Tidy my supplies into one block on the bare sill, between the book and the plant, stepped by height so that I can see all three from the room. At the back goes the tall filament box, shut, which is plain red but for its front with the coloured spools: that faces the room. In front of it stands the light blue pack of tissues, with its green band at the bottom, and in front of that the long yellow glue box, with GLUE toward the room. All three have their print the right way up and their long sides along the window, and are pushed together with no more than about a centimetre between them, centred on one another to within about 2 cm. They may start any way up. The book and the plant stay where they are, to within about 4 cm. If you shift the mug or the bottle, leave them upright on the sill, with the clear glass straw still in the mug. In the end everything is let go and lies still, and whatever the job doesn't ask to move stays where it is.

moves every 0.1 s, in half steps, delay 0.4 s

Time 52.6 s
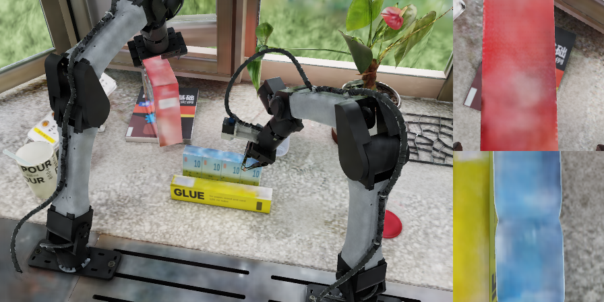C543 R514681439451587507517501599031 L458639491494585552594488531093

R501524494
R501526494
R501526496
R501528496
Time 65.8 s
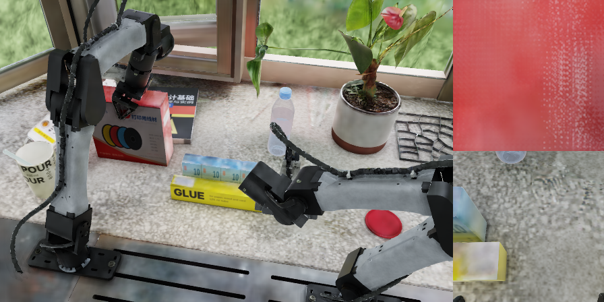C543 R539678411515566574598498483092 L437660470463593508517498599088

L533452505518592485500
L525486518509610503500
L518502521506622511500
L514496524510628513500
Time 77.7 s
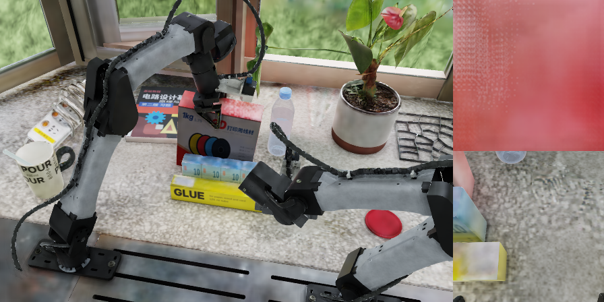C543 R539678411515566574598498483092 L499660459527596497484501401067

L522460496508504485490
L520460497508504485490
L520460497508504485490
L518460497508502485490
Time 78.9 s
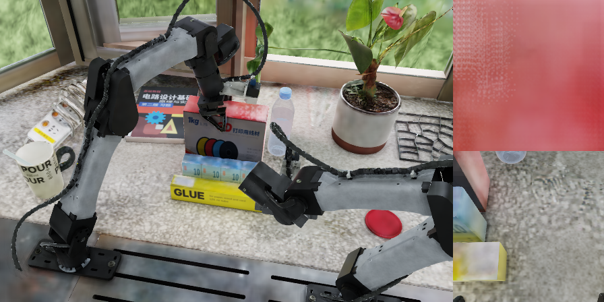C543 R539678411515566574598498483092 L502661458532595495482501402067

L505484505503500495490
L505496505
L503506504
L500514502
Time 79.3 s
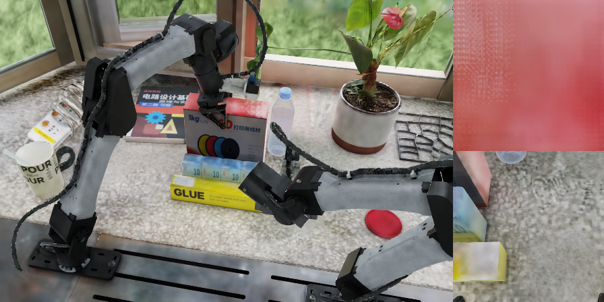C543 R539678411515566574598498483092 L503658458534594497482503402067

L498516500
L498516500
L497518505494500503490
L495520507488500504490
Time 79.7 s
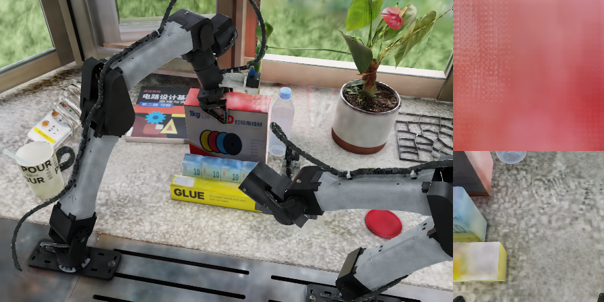C543 R539678411515566574598498483092 L504655458537593499482506402067

L496532513487500504490
L499544520485500505490
L501558520487500504490
L502566514489502506490
L499564506489502508490
L498564500489502508490
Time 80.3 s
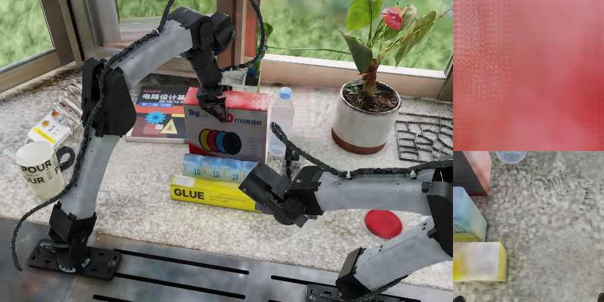C543 R539678411515566574598498483092 L503654459538593498483504402067

L494564499488502512490
L489566498488500514490
L491556497488500512490
L491552497490500512490
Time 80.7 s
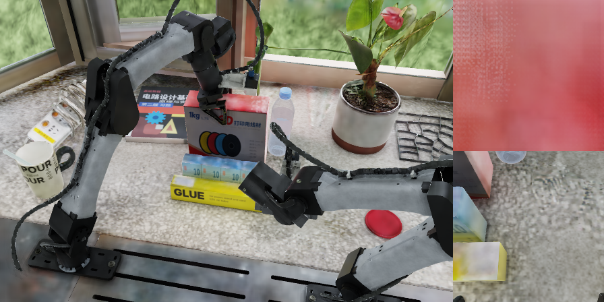C543 R539678411515566574598498483092 L503659461537593496483502401067

L492548499490500512490
L492548499490500512490
L492548499490500512490
L492546499490500512490
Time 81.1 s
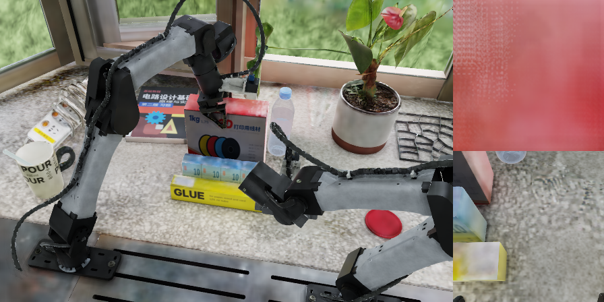C543 R539678411515566574598498483092 L503661461535593494483500401067

L491546497490500512490
L492544499489500510490
L492538499491500510523
L492532499491500510523
L490516502495498507518
L486498500497498509500
R469514497504500499500 L472472501501498506500
R437526496508500499500 L457450499505498505500
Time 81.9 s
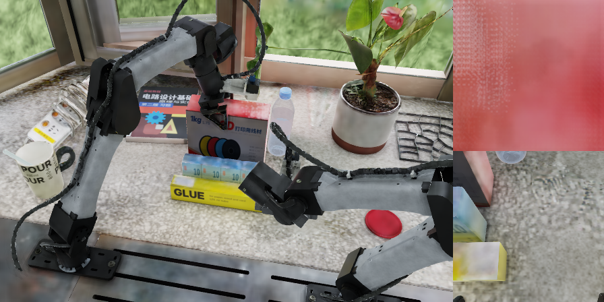C543 R539678411515566574598498483092 L504662461537593493482500402080

R398540494514500500500 L439436498508498501500
R376540500523504504500 L429416501517496495500
R367538507530506509500 L406398497523486492500
R365538516533508513500 L389390492523476492500
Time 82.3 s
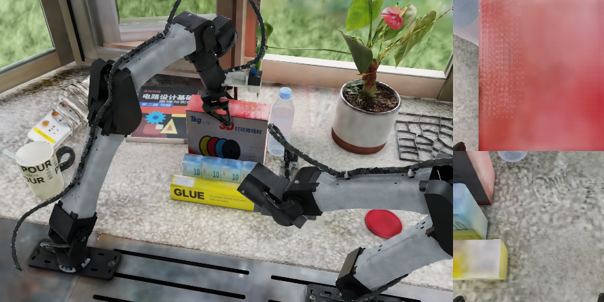C543 R537679410515566574599496484092 L506657462542590495482503402089

R385536529531510513500 L365422479514456498500
R401532538528510512500 L351462471503442504500
R426522542526510510500 L342502465491430508500
R440518542523508506500 L339512471493422505500
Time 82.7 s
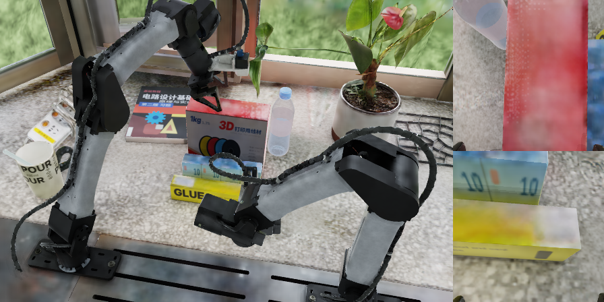C543 R517690408515561578599490488092 L498644463550587503485512402089

R468508529517506503500 L359516480495428507500
R489500518512504502500 L380516483497436507500
R504494512508504499500 L424518492495456509500
R508494511508504499500 L451528498492470511500
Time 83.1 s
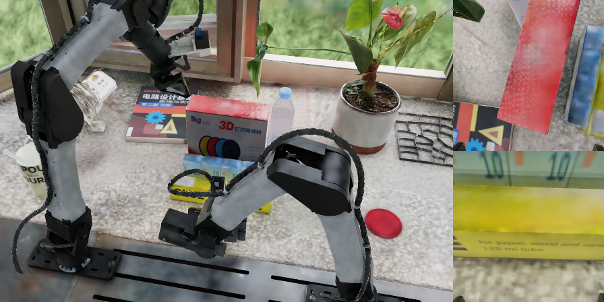C543 R500697412515553583599495485092 L477632458553583520511517402089

R510496509506504497500 L470534501492482513500
R508496509506504497500 L474536500490486516500
R507498507 L471538499490486516500
R505500503 L471536499490486516500
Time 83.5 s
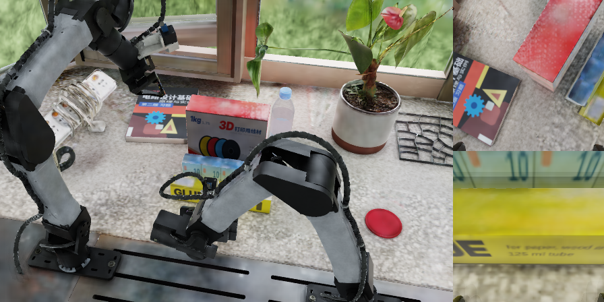C543 R496698414514550585599498485092 L462630455550580534536517408089

R504502501 L475532496492488515500
R504502499 L479520497496492513500
L485510496497496509500
L493506495
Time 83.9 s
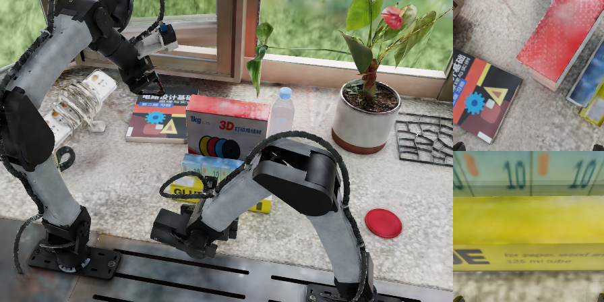C543 R497697415515548586599498483092 L461631456548581534539516409089

L497502496
hold
hold
hold
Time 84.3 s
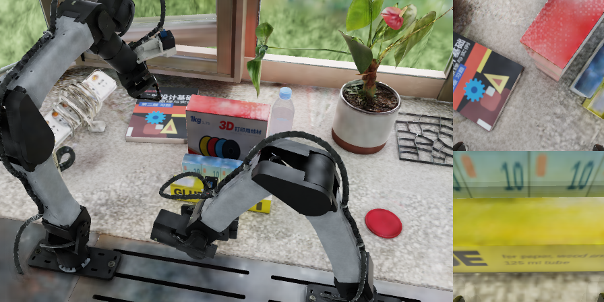C543 R497697415516548586598498483092 L459634456542584535542516410089

hold
hold
hold
hold
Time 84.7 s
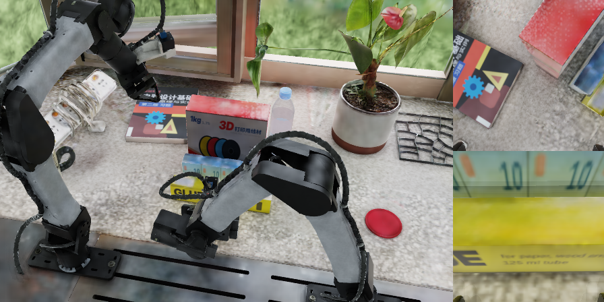C543 R497697415516548586598497483092 L458634455541585534542516410089

hold
R501496508
R503492516
R504492526
R501492532
R500492536
R502492538
R500492538
R498492539499496504500
R496488539501496506500
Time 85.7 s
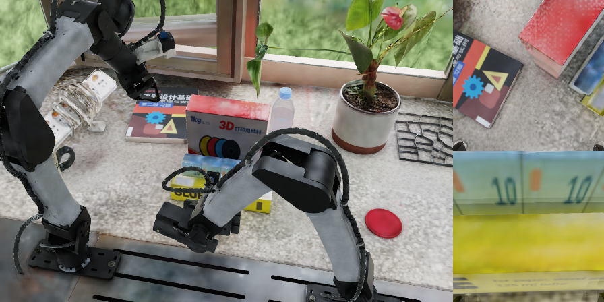C543 R499697420519547586598496481092 L458634455541585534542516410089

R497486541501496508500
R496484539503498508500
R496484535503498508500
R494484527504498510500
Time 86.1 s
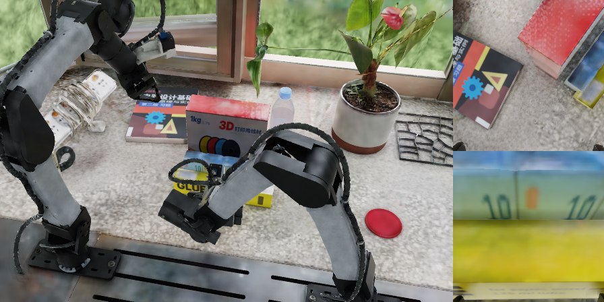C543 R501697426520547586598495480092 L458634455542584534541515410089

R493484530504498510500
R495486531504500512500
R495486533504500512500
R496486527504500512500
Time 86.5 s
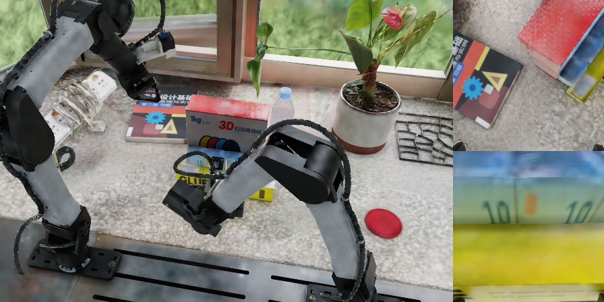C543 R502696431521546586598494479092 L458634455542584534541515410089

R497488529504500510500
R497488529504500510500
R496488527504500510500
R496488523504502510500
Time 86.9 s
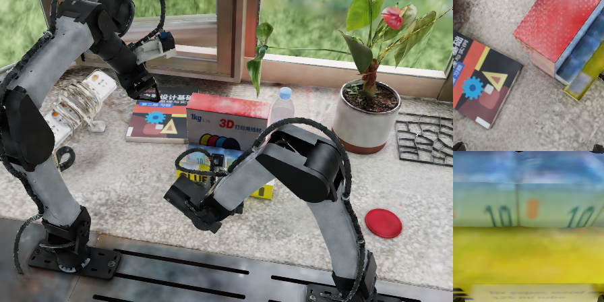C543 R502696433520546587598495480092 L458634455542584534541516410089

R495488519504502510500
R495488517504502510500
R495488517504502510500
R495488517504502510500
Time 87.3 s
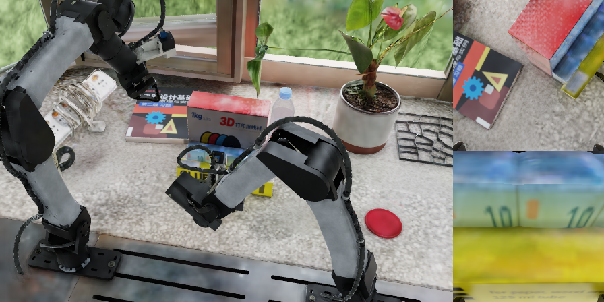C543 R502696435520546587598495480092 L458634455542584534541516410089

R494488515504502510500
R494488513505502507500
R493490509505500507500
R495490505505500505500
R494492503
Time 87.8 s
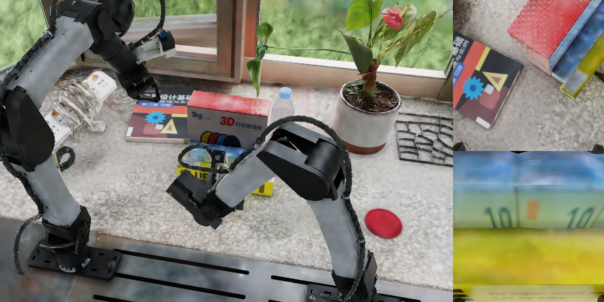C543 R502696436520546586598496480092 L458634455542584534541516410089

R496492501
R496494499
R498494498
R498496498
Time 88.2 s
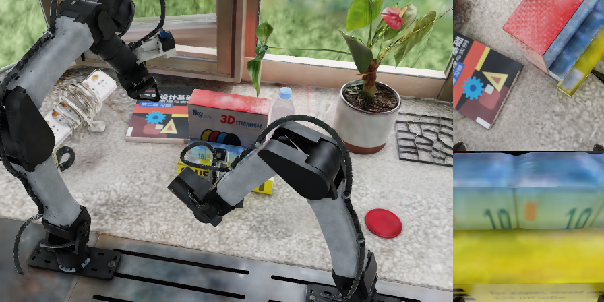C543 R502695437519546587598498479092 L458634455542584534541516410089

R499496496
R499496496
R499496496
R499498496
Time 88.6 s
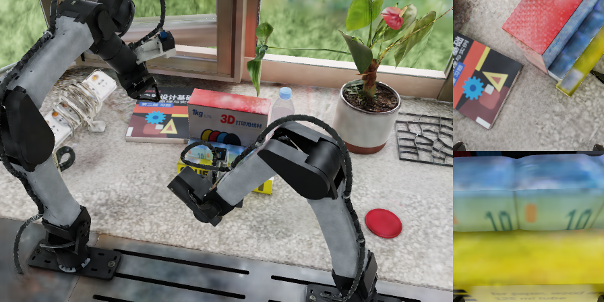C543 R501695438519546587598500479092 L458634455542584534541516410089

R501498496
hold
hold
hold
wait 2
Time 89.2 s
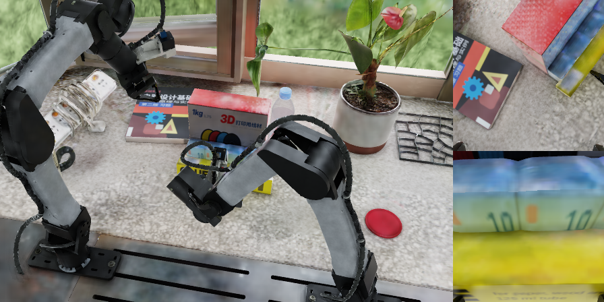C543 R501694438518545587598500479092 L458634455542584534541516410089

hold
R505502505495498497500
R504502513495496497500
R506504521493496495500
R507504531491494497500
R506506538489494498500
R506506539488492500500
R503506534490494502500
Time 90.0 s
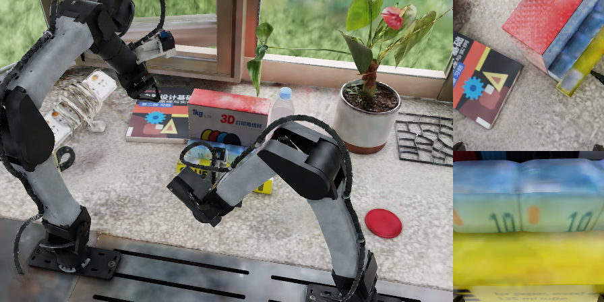C543 R501694438518545588598499480092 L458634455542584534541516410089

R499506531492496501500
R499508529492496503500
R497508531495498505500
R497508529495498505500
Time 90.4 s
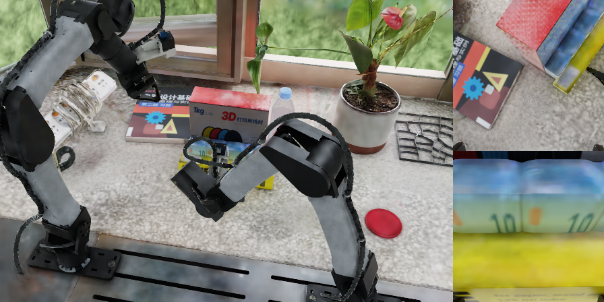C543 R502694441518546587598496482092 L458634455542584534541516410089

R497508531495498505500
R497510533495498505500
R495510531495498505500
R494510527497500507500
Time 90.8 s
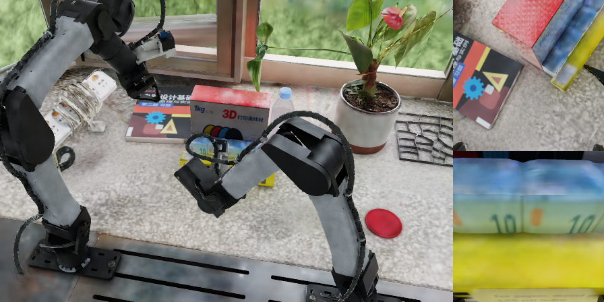C543 R503694443518547587598495483092 L458634455542584534541516410089

R493510521497500507500
R493510519497500507500
R493510519497500507500
R493510519497500507500
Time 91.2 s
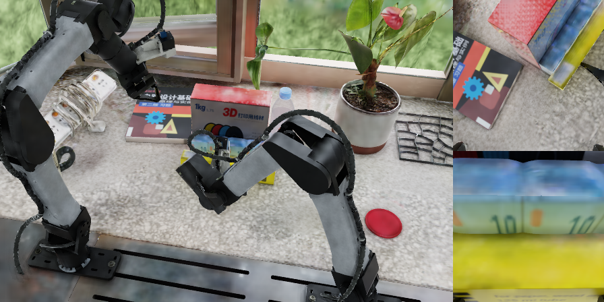C543 R504694445517548586598494484092 L458634455542584534541516410089

R493510517497500507500
R494512511
R494512503
R496512499
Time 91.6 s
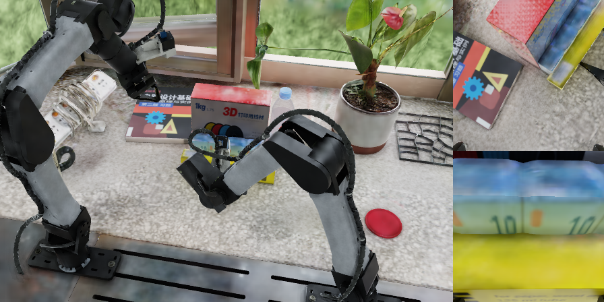C543 R503694446517548586598495484092 L458634455542584534541516410089

R496510499
R496510499
R494498464498498498500
R491484433
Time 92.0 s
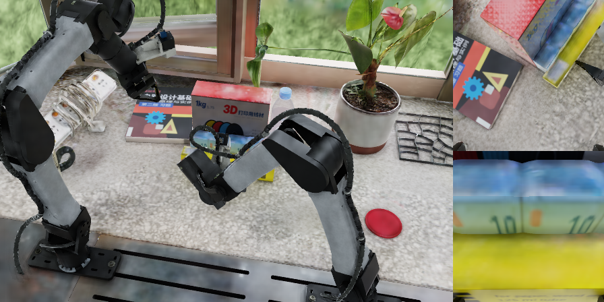C543 R503694448517548586598496483092 L458634455542584534541516410089

R522452413494498499500
R558416406490498500500
R604388428486502502500
R626384451482504503500
R638406461476502500500
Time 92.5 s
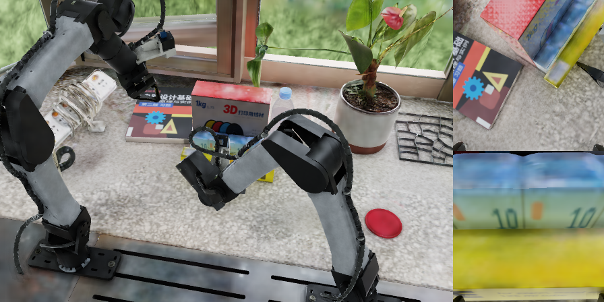C543 R502694445516549586599498483092 L458634455542584534541516410089

R641428457471496495500
R634440452468492493500
R628444451468488493500
R603458451470486491500
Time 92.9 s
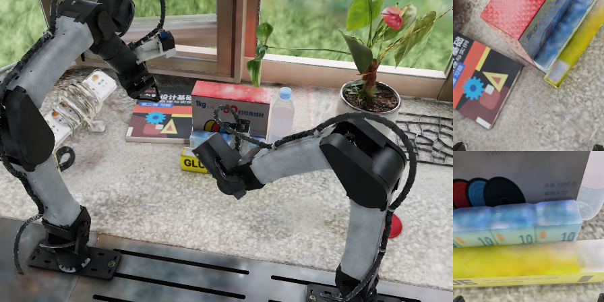C543 R515673439513551585598507480092 L458634455542584534541516410089

R580468455472484492500
R538488459476482492500
R510506464481484493500
R497518468485486492500
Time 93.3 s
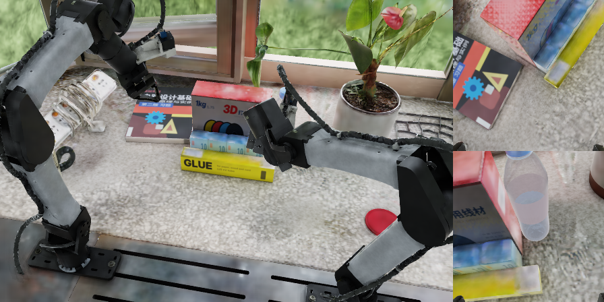C543 R537656438514556581596511475092 L458634455542584534541516410089

R494516473487488494500
R494512475491490495500
R494510477491492495500
R499506480493494497500
